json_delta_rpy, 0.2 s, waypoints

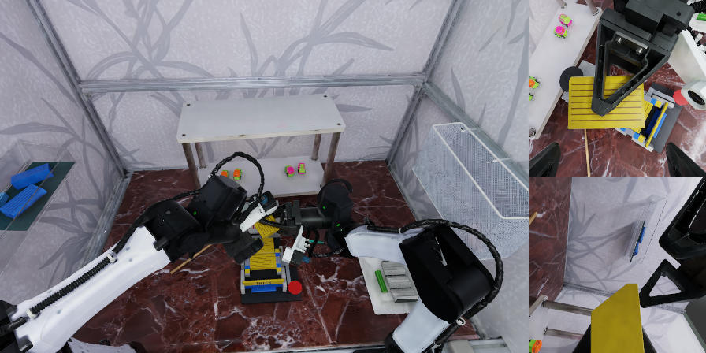R 290 3 246, 1 100 0, -26 0 97, 25. L 250 39 275, 48 -45 -75, -84 -48 -25, 89. Camera -116 22 828, 70 -4 -72, -6 -100 0

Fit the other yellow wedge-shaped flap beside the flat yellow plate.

{"right": {"position": {"x": -3.4, "y": -1.9, "z": -16.7}, "rotation": {"roll": -1.6, "pitch": -2.4, "yaw": 1.0}, "grip": 0.16}, "left": {"position": {"x": 6.2, "y": -2.3, "z": -10.9}, "rotation": {"roll": 0.3, "pitch": -0.2, "yaw": 1.4}, "grip": 1.00}}
